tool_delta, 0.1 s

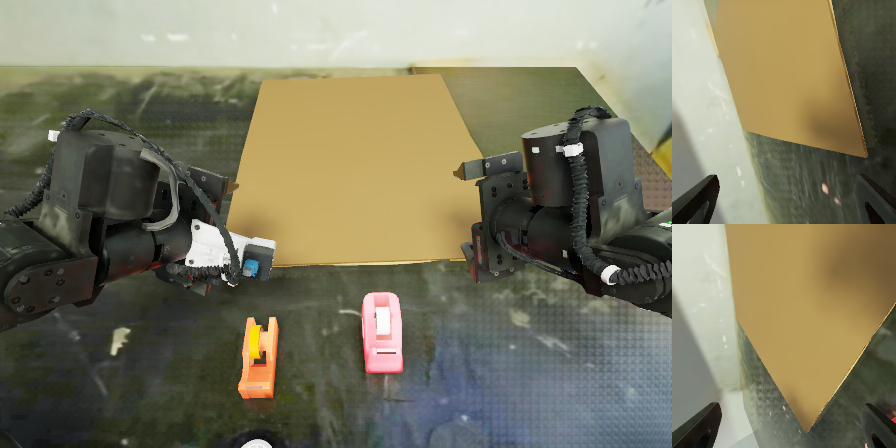R 165 357 358, -25 57 79, 16 82 -54, 94. L -147 362 345, 33 58 75, -25 81 -52, 94. Camera 515, -1 73 68, 100 1 0

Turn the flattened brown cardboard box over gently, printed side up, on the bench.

R500499500502502500500 L505494500503503501500
